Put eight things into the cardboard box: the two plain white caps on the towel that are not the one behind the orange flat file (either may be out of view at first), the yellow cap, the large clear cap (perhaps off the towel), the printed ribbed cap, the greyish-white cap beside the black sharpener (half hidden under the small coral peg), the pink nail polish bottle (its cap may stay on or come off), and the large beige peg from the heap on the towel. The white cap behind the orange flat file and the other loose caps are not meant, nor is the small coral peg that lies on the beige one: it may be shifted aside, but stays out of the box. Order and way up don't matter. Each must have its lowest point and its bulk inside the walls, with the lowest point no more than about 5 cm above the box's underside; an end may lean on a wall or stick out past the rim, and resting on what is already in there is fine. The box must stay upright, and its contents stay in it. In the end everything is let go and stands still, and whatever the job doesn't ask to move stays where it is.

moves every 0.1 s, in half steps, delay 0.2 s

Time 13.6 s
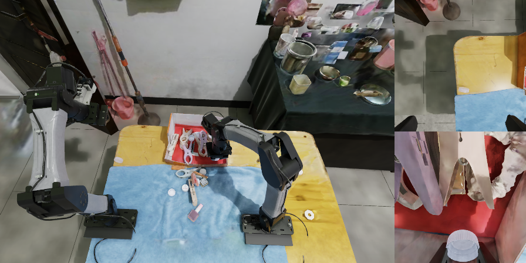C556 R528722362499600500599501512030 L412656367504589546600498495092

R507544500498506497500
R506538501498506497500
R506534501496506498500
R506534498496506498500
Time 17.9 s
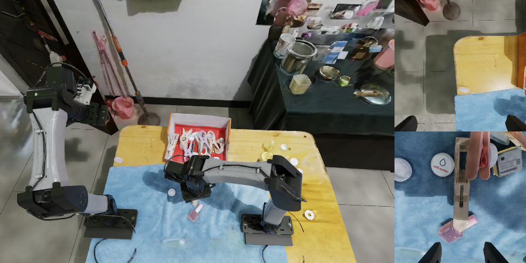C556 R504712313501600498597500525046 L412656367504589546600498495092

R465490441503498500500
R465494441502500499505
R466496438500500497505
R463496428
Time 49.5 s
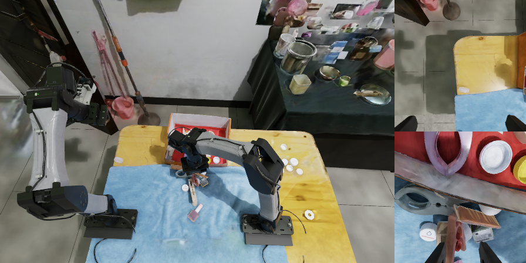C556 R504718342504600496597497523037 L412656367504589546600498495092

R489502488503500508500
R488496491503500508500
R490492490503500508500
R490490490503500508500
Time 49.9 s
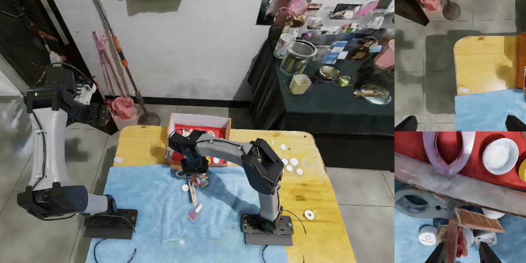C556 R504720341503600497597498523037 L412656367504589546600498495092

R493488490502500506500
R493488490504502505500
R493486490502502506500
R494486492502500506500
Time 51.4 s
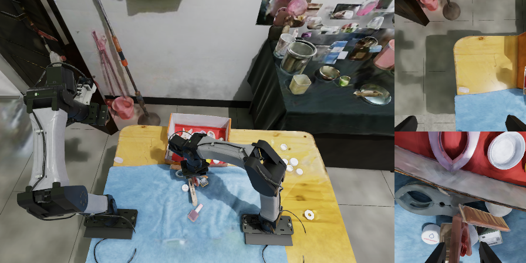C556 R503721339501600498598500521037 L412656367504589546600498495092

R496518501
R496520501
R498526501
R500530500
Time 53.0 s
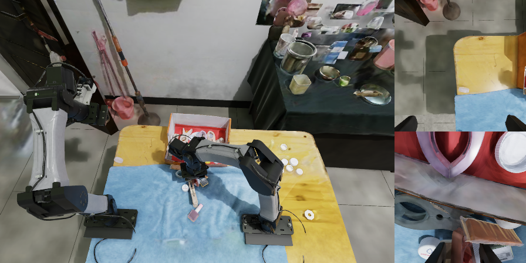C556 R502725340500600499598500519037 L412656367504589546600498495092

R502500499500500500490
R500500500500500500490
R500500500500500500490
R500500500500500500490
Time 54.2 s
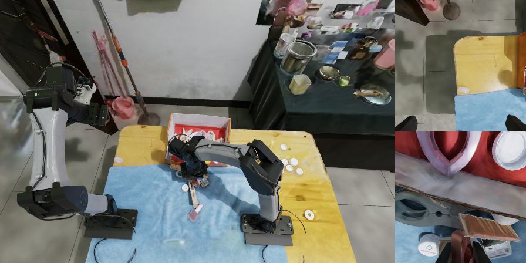C556 R502722340501600498598500519022 L412656367504589546600498495092

R506464495
R502464499
R500464500
R497466502504500505500
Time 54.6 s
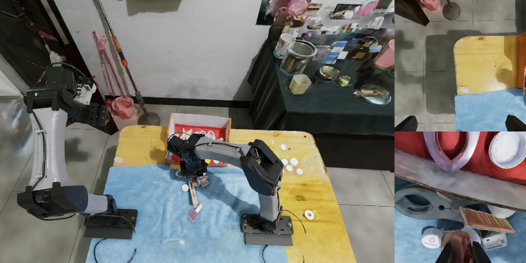C556 R503721339503600497598498519022 L412656367504589546600498495092

R497474502504500505500
R498486501
hold
hold
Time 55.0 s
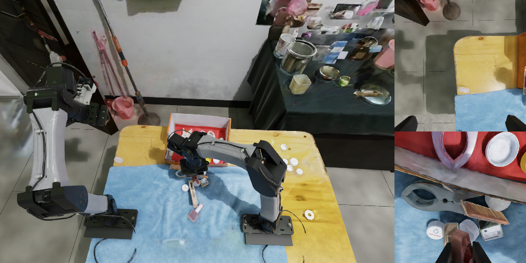C556 R502716340500600499598500519022 L412656367504589546600498495092

R498504501
R498504501
R498504501
R498504501
R498504501
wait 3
R526502491
R554502479
R556502478
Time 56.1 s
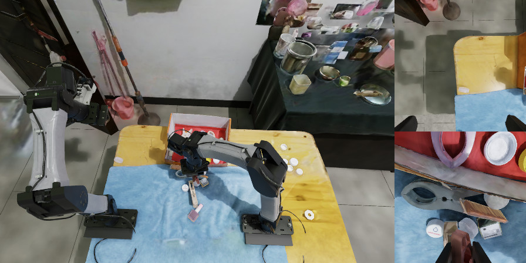C556 R503717339501600498598500519022 L412656367504589546600498495092

R562496479
R564498482
R584504475
R566502485
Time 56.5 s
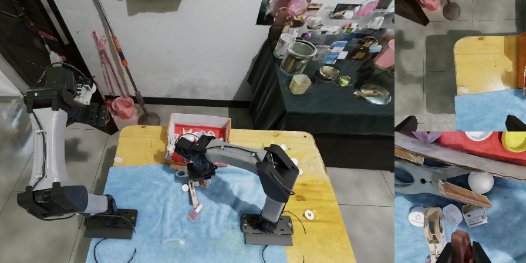C556 R512716334501600498598499518022 L412656367504589546600498495092

R556518488
R550534490502494503500
R555544486
R543536490501494502500
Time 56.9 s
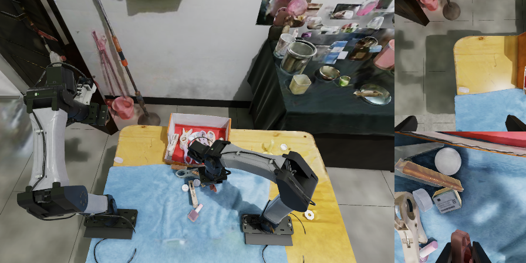C556 R523718330501600498599499517022 L412656367504589546600498495092

R521520502504494505500
R508522507504494505500
R503528508504496505500
R504532505
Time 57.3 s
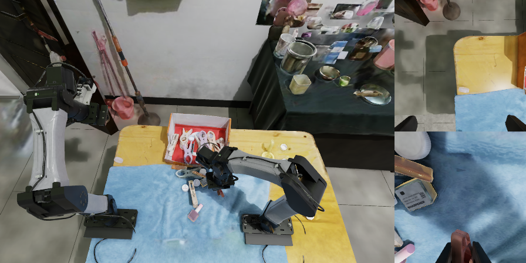C556 R528722328501600498598499518022 L412656367504589546600498495092

R505532504
R504530505
R504532505
R505532504
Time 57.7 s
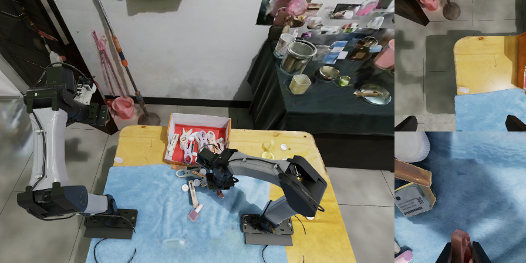C556 R528725328500600499598500518022 L412656367504589546600498495092

R507534502
R508530501
R508526501
R508522501
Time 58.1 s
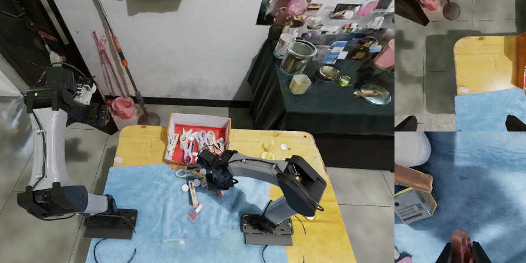C556 R528727328499600500598501518022 L412656367504589546600498495092

R510520500498496497500
R512520499496496495500
R513520498496496495500
R512516499
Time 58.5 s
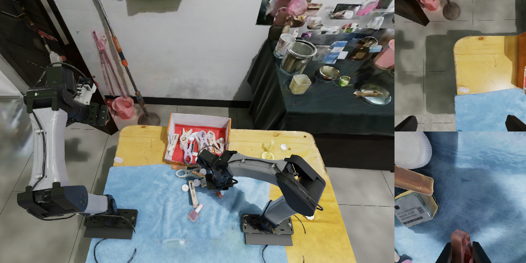C556 R527727329498600500598502518022 L412656367504589546600498495092

R506508501
hold
hold
hold
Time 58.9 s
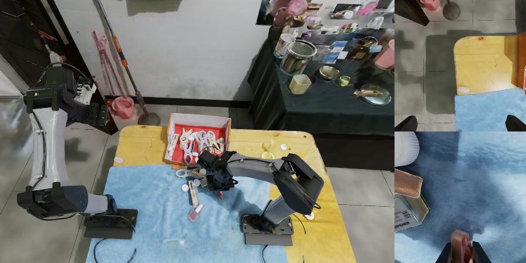C556 R529729329500600499598500519022 L412656367504589546600498495092

hold
R502500499500500500514
R502500499500500500514
R502500499500500500509
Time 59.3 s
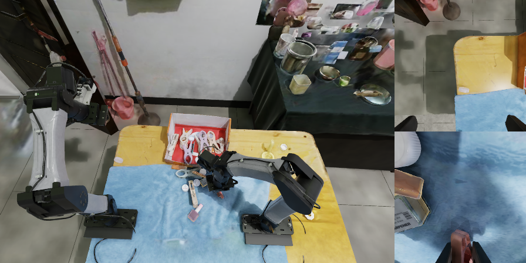C556 R529729329500600499598500520026 L412656367504589546600498495092

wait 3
R500472500
R498444501
R483408500
R464378499
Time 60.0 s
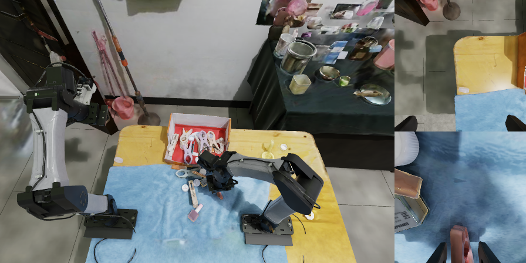C556 R529729328501600498598499520035 L412656367504589546600498495092

R444398489501500502507
R437434473498502497507
R438468464494504492500
R437490470493506490505
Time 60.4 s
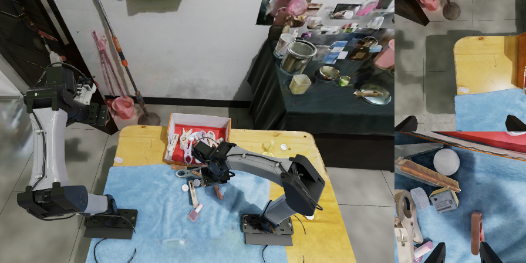C556 R519713330496600502597504523041 L412656367504589546600498495092

R440496477495508494505
R444494482496508495500
R452492483498508497500
R464492485498506497500
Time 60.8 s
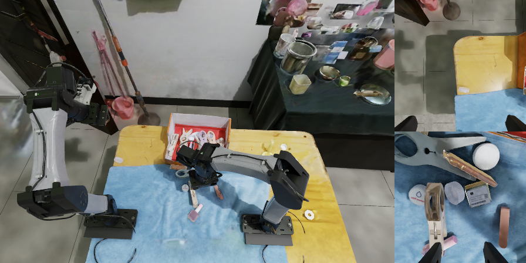C556 R509714327499600499597501523046 L412656367504589546600498495092

R478500487498506497500
R486506488498506497500
R490508490498506497500
R487510490
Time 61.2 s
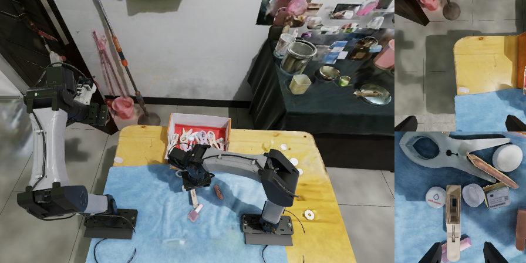C556 R505715326500600499597501523046 L412656367504589546600498495092

R486512491
R484514492
R484516492
R487512492
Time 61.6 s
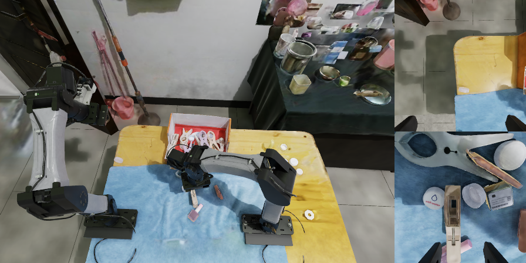C556 R504717326501600498598500522046 L412656367504589546600498495092

R491510492
R493508490
R494506489
R496506491
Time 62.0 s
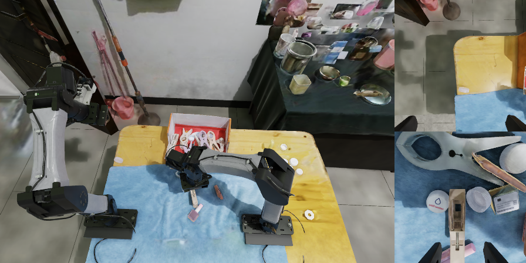C556 R503718326500600499598500522046 L412656367504589546600498495092

R496506491
R497504492
R498502494
hold
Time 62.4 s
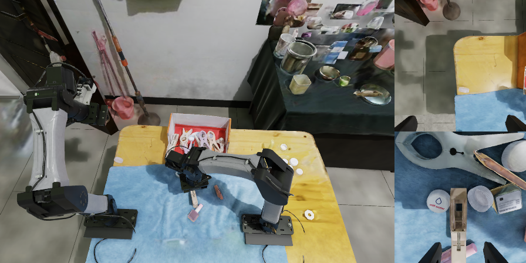C556 R503719325501600498598500521046 L412656367504589546600498495092

hold
hold
hold
R498518494
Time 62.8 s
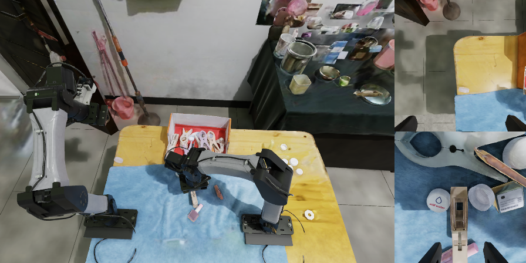C556 R503719325501600498598500520046 L412656367504589546600498495092

R496538488500496500500
R497544490
R496540495
R492522503
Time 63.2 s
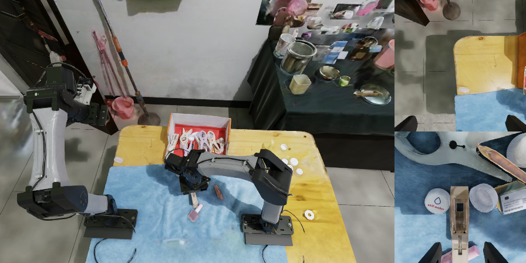C556 R503723323502600498598498522046 L412656367504589546600498495092

R492512503
R495506504
R498504501
R501504502500500500493
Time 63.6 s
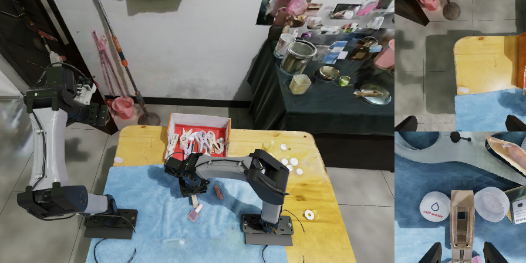C556 R502726323501600499598500522046 L412656367504589546600498495092

R503504500500500500493
R503504500500500500486
R503502500500500500486
R500500500500500500486
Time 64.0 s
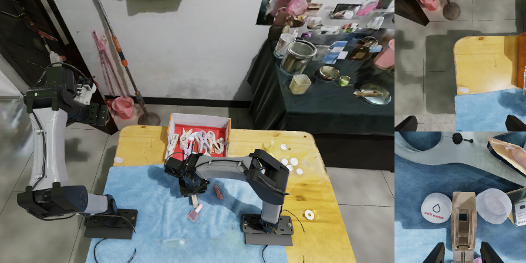C556 R502726323501600499598500522035 L412656367504589546600498495092

R500500500500500500486
R500500500500500500486
R500500500500500500489
R500500500500500500493
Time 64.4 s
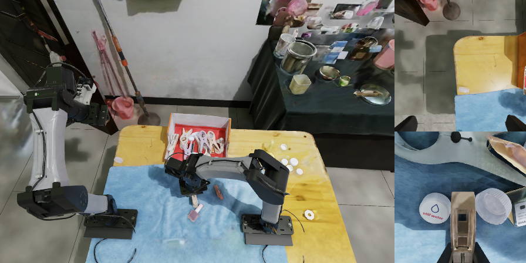C556 R502726323500600499598500522019 L412656367504589546600498495092

R500500500500500500493
R500466500500500500493
R500436500
R500404500
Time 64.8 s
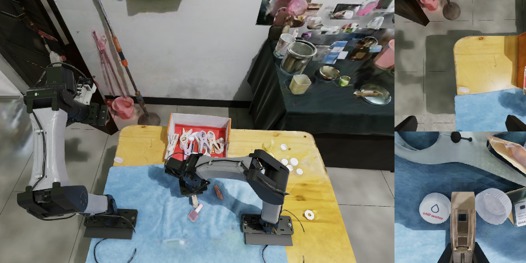C556 R502726323500600499598500522019 L412656367504589546600498495092

R498382501
R506402498
R515432494
R521458492
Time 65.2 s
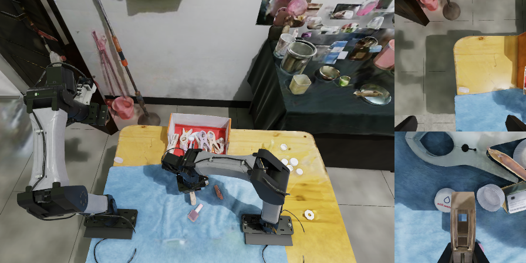C556 R499715325499600499598501522019 L412656367504589546600498495092

R515468494
R509468496
R506468498
R502470499
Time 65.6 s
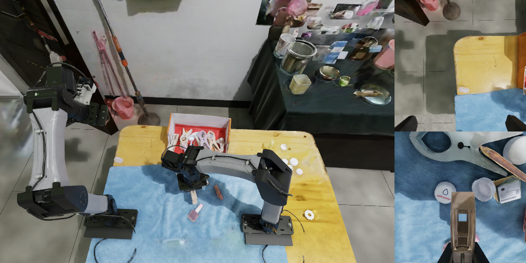C556 R502714324502600498598498522019 L412656367504589546600498495092

R498476501
R498488501
hold
hold
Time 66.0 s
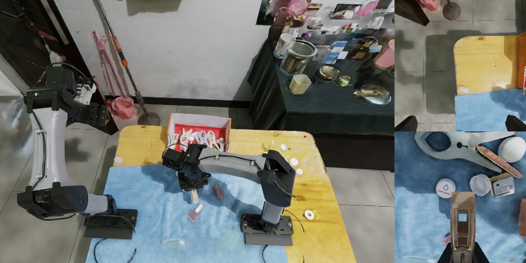C556 R502710324500600499598500522019 L412656367504589546600498495092

hold
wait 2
R508502517500486500490
R515502534500472500490
R522502546500456500490
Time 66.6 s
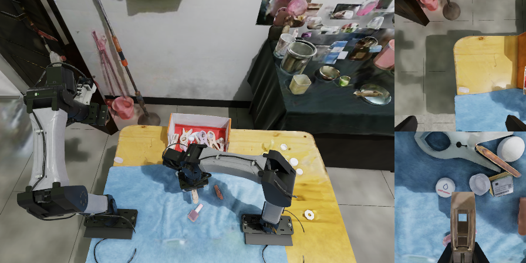C556 R502710324501600499597500522019 L412656367504589546600498495092

R528502554500448500490
R528502554500440500490
R528502551500436500490
R528502551500434500490
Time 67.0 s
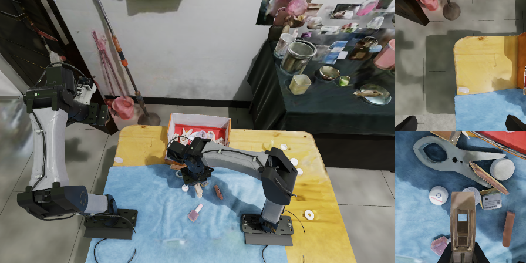C556 R506710331501600498592500539019 L412656367504589546600498495092

R528502554500434500490
R528500554500434500490
R527500555500434500490
R527502555500434500490
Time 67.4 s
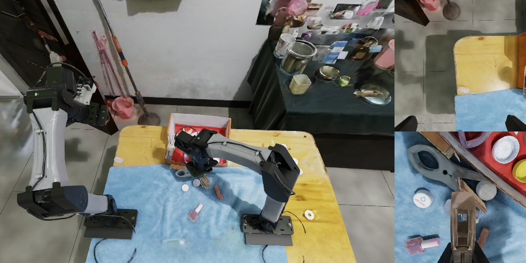C556 R510710340500600499579501562019 L412656367504589546600498495092

R528506554500432497490
R528510554499432496490
R528512554499432496490
R528518554498434494490
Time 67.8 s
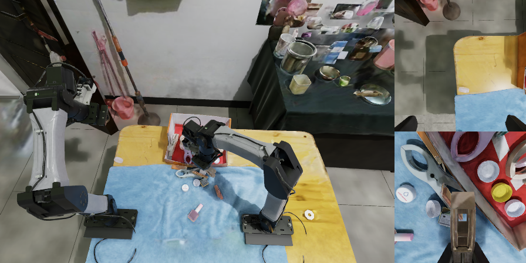C556 R514708348499600500559501581019 L412656367504589546600498495092

R531520554498434494490
R527522552496434495490
R527522550496434495490
R523536540496442495490
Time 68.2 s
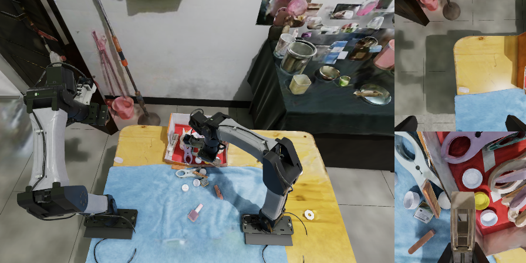C556 R518707357499600501536500593019 L412656367504589546600498495092

R518546531496452495490
R511548522496466495490
R505552516498476497490
R503554510498484497490
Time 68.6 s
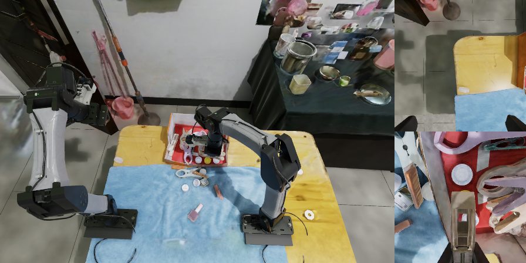C556 R521709362500600500515500599019 L412656367504589546600498495092

R505556506498490497490
R505556506498492497490
R505554506498494497490
R503554508499494498490
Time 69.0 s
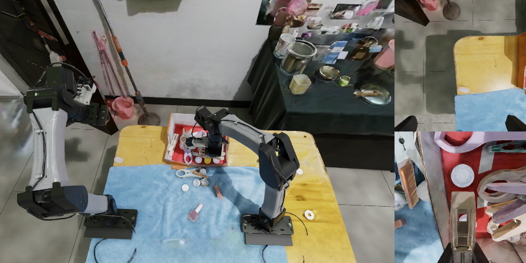C556 R521713362500600500511500599019 L412656367504589546600498495092

R503554508
R505550506498496497490
R505542506
R505538506
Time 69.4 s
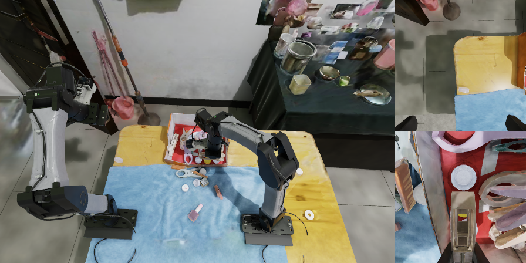C556 R521715362500600500510500599019 L412656367504589546600498495092

R506536505498496497490
R508536504498496497490
R508534504498496497490
R507530502498496497490
